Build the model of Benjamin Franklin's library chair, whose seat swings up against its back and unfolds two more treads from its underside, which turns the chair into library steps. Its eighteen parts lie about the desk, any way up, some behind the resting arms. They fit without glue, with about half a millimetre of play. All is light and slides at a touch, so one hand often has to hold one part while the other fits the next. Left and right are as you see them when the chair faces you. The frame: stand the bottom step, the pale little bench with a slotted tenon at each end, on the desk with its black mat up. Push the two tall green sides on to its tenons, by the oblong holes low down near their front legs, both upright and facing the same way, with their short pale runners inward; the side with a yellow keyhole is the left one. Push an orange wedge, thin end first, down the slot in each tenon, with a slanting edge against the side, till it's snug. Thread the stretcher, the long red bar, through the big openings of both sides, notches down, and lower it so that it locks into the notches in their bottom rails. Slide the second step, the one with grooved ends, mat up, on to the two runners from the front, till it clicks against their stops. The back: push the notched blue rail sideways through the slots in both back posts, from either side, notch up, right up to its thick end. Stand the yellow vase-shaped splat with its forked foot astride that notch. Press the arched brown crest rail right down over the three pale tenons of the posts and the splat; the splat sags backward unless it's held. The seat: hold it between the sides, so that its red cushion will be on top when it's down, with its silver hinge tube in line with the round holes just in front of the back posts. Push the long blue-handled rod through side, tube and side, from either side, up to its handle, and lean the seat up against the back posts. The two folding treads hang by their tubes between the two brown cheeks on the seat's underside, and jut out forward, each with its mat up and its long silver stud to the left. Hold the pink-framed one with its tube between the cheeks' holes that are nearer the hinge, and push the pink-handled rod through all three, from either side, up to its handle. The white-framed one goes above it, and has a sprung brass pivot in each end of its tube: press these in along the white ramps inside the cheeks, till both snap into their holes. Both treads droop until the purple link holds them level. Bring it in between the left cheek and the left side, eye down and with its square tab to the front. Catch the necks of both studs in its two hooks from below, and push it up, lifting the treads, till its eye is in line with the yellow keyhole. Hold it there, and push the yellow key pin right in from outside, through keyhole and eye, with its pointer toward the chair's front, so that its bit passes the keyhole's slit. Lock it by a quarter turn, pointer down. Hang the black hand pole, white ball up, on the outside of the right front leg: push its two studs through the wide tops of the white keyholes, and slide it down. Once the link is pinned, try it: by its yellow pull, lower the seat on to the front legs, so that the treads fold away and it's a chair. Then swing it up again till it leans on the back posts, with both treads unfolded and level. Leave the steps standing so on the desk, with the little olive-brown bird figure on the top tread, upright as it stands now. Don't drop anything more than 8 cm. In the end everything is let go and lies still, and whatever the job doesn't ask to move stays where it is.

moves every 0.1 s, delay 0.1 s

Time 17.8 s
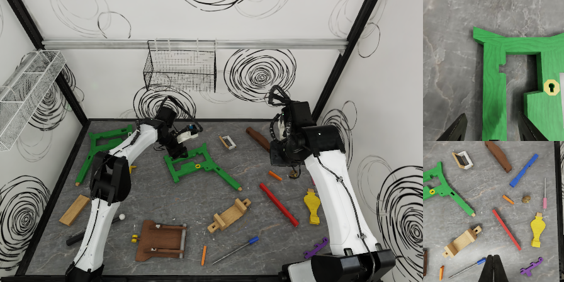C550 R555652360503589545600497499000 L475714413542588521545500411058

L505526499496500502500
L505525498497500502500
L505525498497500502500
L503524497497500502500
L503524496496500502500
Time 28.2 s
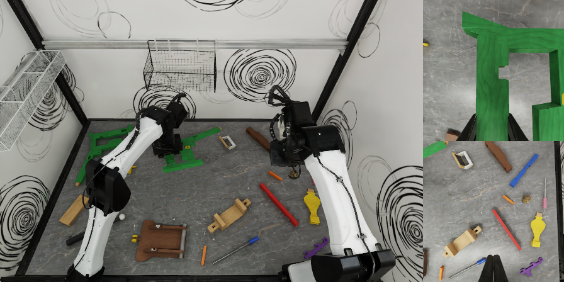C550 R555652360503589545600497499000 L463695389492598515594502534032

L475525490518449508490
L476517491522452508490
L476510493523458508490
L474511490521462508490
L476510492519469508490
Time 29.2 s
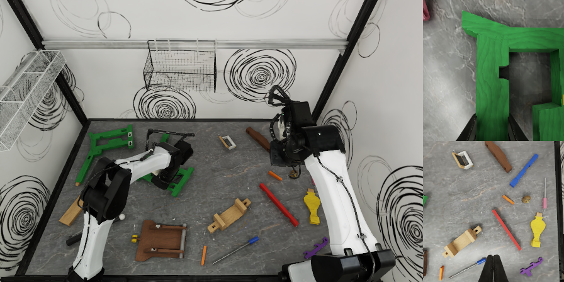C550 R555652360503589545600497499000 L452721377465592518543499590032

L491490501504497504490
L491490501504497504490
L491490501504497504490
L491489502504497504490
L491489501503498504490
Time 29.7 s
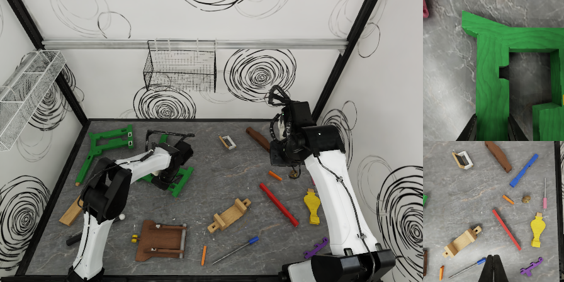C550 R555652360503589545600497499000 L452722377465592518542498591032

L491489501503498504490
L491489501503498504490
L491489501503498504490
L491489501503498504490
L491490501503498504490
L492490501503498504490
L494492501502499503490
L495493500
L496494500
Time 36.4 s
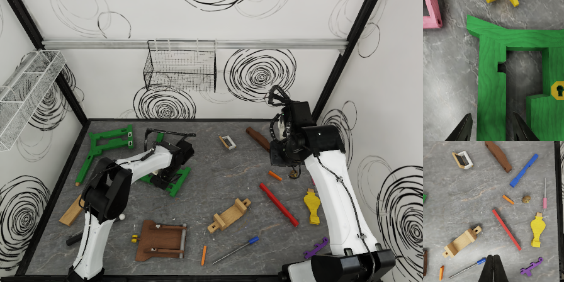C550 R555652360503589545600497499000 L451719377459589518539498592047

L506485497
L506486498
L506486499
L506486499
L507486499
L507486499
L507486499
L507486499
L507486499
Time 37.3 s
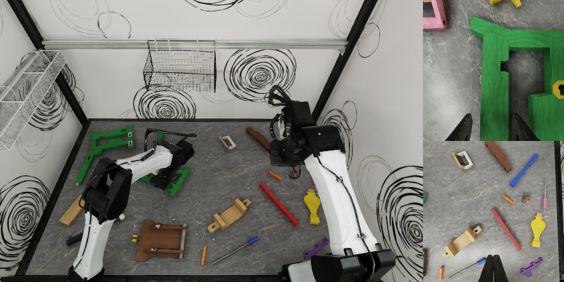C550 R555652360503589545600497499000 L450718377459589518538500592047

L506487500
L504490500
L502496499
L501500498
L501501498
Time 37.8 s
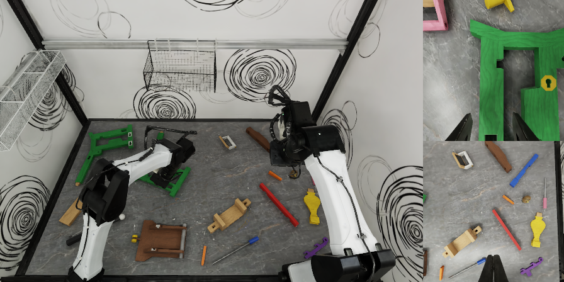C550 R555652360503589545600497499000 L452714377460590520539497592047

L501501498
L501501499
L502502499
L502501499
L501501499
L501501499
L501501499
L501501499
L501501499
R495508502497497499540
R490517504495494498540
R481532506491489497526
R475545507488485496500
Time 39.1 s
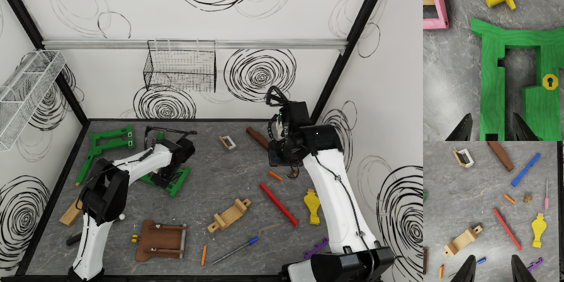C550 R553654360503590542600496502039 L452715376461590519539498592047

R468556506485480495500
R463562504484477495500
R462566498484474495500
R462567493484473495500
R467562488485475496500
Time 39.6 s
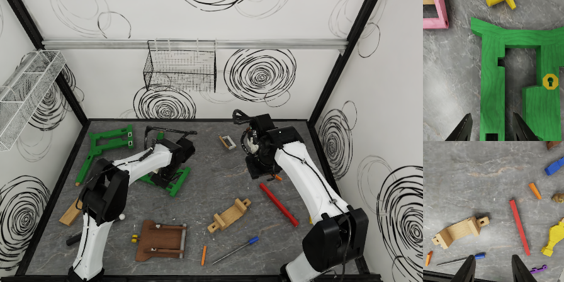C550 R541678360501598521595493529040 L452715376461590519539498592047

R470558486486476496500
R476551484488479497500
R480546482489481497500
R487539486492486499500
R492534490494490499500
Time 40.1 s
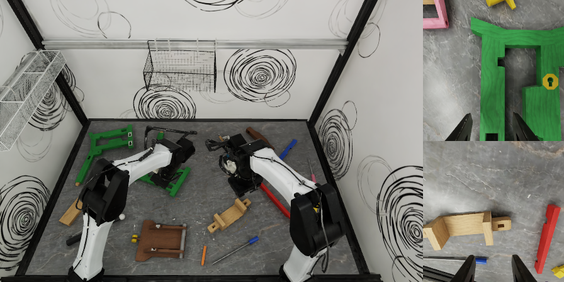C550 R531699353504600504584495555040 L452715376461590519539498592047

R496528494496494500500
R497523497498496500500
R498515497498497500500
R499509497
R499506496
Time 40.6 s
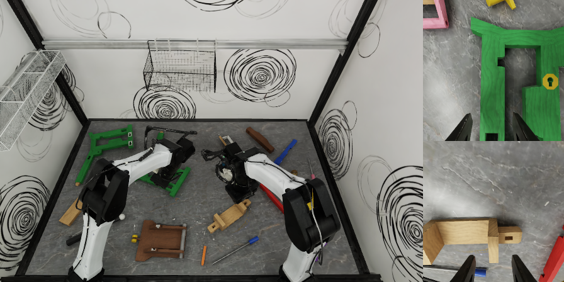C550 R530707353504600502580496559040 L452715376461590519539498592047

R500505494497499500500
R500505493497499500500
R501505493496499499500
R501505493496499499500
R501505493496499499500
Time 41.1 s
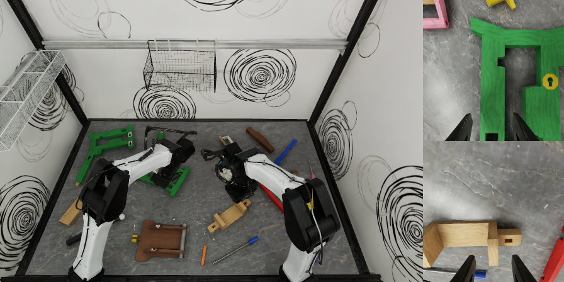C550 R529708353503600503580496559040 L452715376461590519539498592047

R501505493496499499500
R501504493496499499500
R501505493496499499500
R501505493496499499500
R501505493496499499500
R501505493496499499500
R501505493496499499500
R501504493497499499500
R500502495
R500501496
R501500497
R501500497
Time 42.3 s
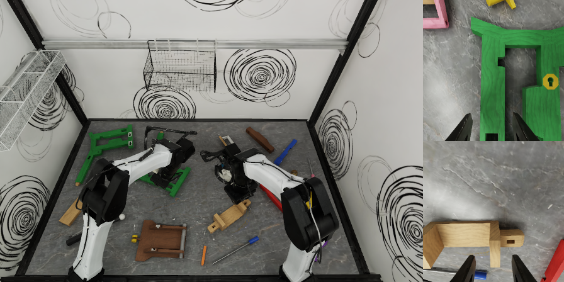C550 R529709352503600502580496560040 L452715376461590519539498592047

R501500497
R501500497
R501500497
R501500497
R501500497
R501504499
R501508500
R501512502
R500514504
R500512505
R499511506
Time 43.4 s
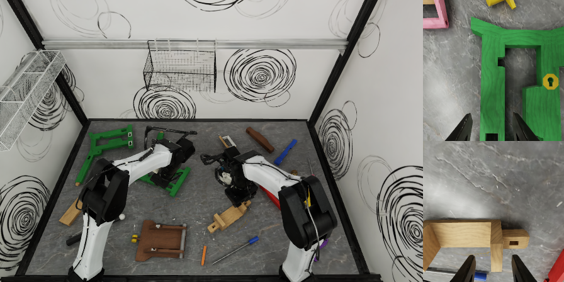C550 R530712351505600499580497561040 L452715376461590519539498592047

R499509507
R499510506
R499508506
R499507505
R499507505
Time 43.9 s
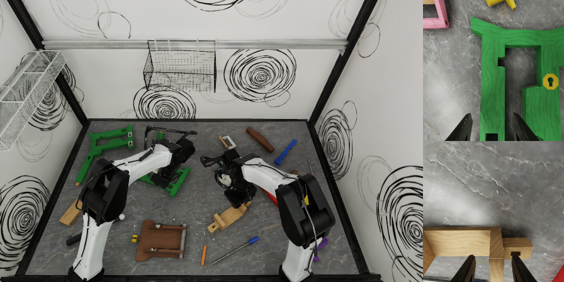C550 R530715351505600499579497561040 L452715376461590519539498592047

R500506505
R500504505
R500502505
R500501505
R500501504
R500501504
R500501504
R500501504
R500501504
R500501503
R500501503
R500501503
R500501503
R500501503
R500501503
R500501502
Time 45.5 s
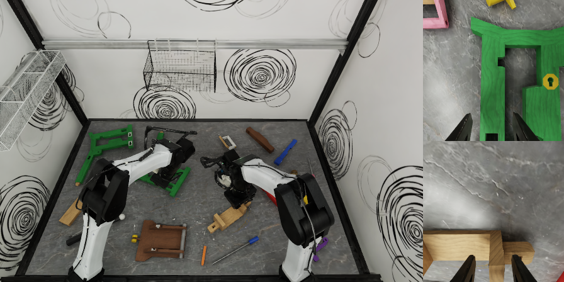C550 R529717351504600500579497561040 L452715376461590519539498592047

hold
hold
hold
hold
R500500500500499500460
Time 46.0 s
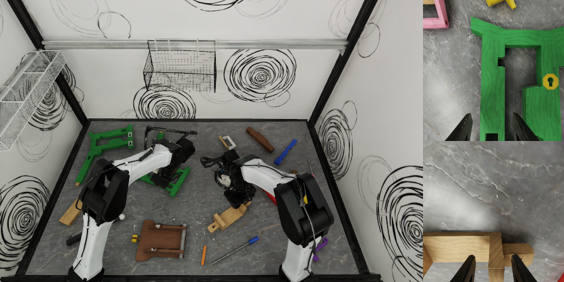C550 R529717352504600500579497561040 L452715376461590519539498592047

R500500500500499500460
R500500500500499500482
R500500500500500500487
R500500500500500500487
R501500500500500500487
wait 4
R501489499 L490496497496502499500
R501478499 L480491495493505497500
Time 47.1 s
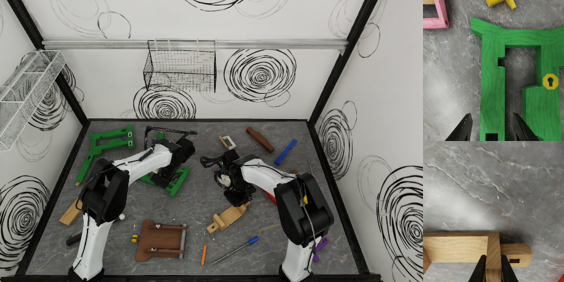C550 R529717352504600500579497561014 L452715376461590519539498592047

R496474502508505505490 L464482487488509493500
R492471506516509511490 L451476482485512490500
R488474508525514519490 L443472471483518485500
R484478510530518525490 L442472461481524481500
R479481516532519530490 L448475450483530477500
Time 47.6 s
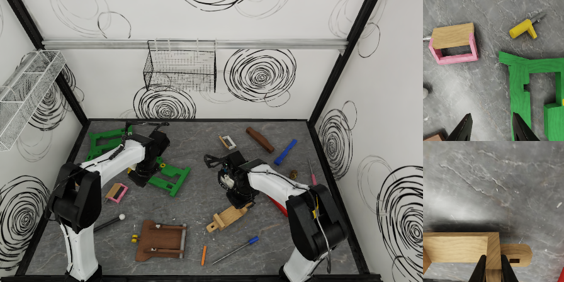C550 R530713349497599511583497556014 L434706370471595510547505588047

R474479524533519533490 L455478445486534475500
R465474538533517535490 L469483440492537474500
R459469548533515536490 L479486440498539473500
R449466560531512536490 L491490447505541474500
R445466565530509536490 L498490457511542475500
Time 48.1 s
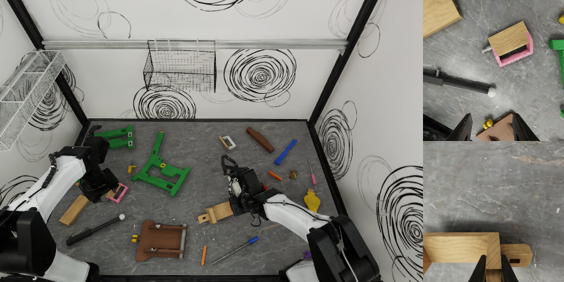C550 R524713352474587542592509539014 L412696347499600506573496568047

R443466566528507535490 L505488478518545478500
R444465562527505534490 L509484496523546480500
R449464553525504533490 L509479512529547484500
R452462546524502533490 L508476519533547487500
R459461537522501531490 L505471522538546492500
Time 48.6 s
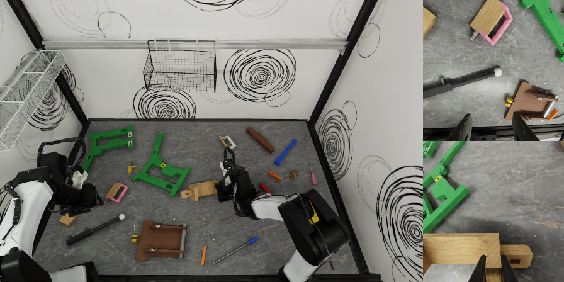C550 R508712371454563563589529536014 L409691338526594520592469526047

R463459531521500529490 L502466525543544495500
R469458524519500526490 L499462526545540499500
R473457520518500524490 L497459526546537502500
R477456517516500521490 L496459525544533505500
R481458515515500519490 L495460524542529507500
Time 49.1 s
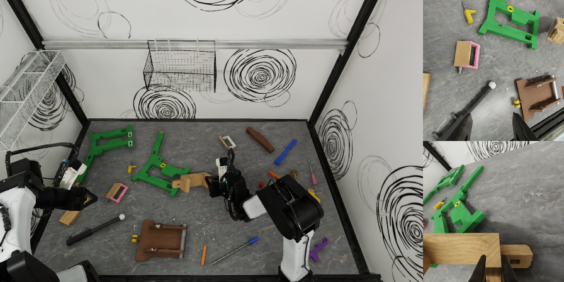C550 R499712378443543570581542540014 L407682342542581541590468472047

R485461513513500515490 L496464521537524507500
R487463511511500513490 L496466518534520507500
R489466510510500511490 L497470516528515505500
R490468509509500510490 L497473514524512504500
R490470508509499509490 L501478514515506497500
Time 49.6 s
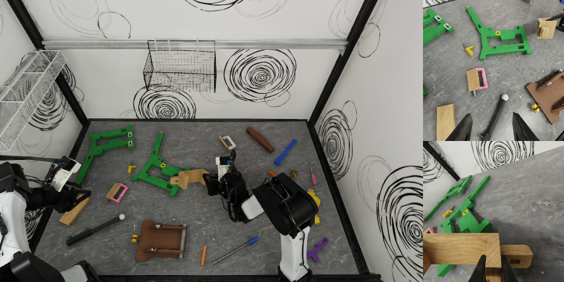C550 R497709379440536572578546542014 L405675345546570555583489445047

R491471508508499508490 L503483514508501491500
R491472508508500508490 L505488515500495483500
R491472508508500508490 L507492515494491477500
R492472509508500508490 L509496516487487470524
R492472509508500508490 L511497517483484466524
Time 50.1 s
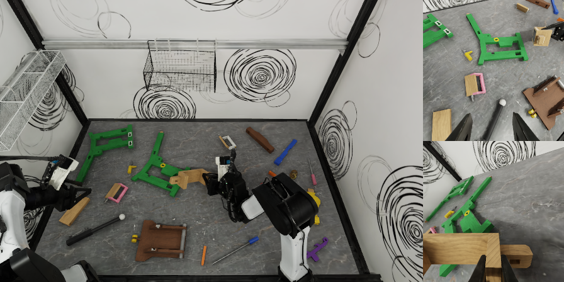C550 R497709379440535572577547542014 L405674346551566556583480448052

R492472509508500508490 L518499523479483463514
R492472509508500508490 L523501529477484461500
R492472509508500508490 L532503538476487462500
R493474508508500507490 L537506545477488463500
R495480505506500505490 L546507547476491466500
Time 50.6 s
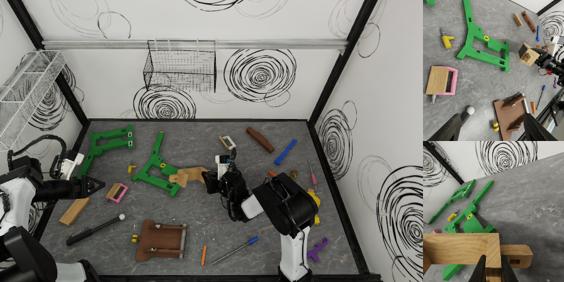C550 R496706380439531573576548544014 L414680352566560545574437477071

R497488502504500503490 L551507546476492467500
R497492501502500502490 L557510541473494468500
R498493501 L561511538471495469500
R498493501 L566513538470497471500
R498493501 L569513539468499472500
